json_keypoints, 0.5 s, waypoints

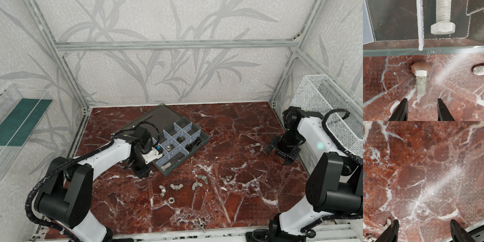R 273 -372 122, 1 2 -100, -71 -71 -2, 59. L 274 182 51, 8 -11 -99, -78 -63 1, 32. Camera -120 36 816, 67 -3 -74, -5 -100 0
{"right": {"points": [272.3, -374.7, 241.9, 301.0, -344.6, 122.7, 245.5, -400.4, 121.2]}, "left": {"points": [264.8, 194.7, 169.9, 254.2, 165.5, 51.1, 294.7, 198.2, 50.8]}}

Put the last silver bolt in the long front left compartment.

{"right": {"points": [267.4, -374.8, 242.8, 293.6, -344.4, 122.8, 237.8, -401.6, 122.7]}, "left": {"points": [264.8, 194.7, 169.9, 254.5, 165.8, 51.1, 294.4, 198.0, 50.9]}}
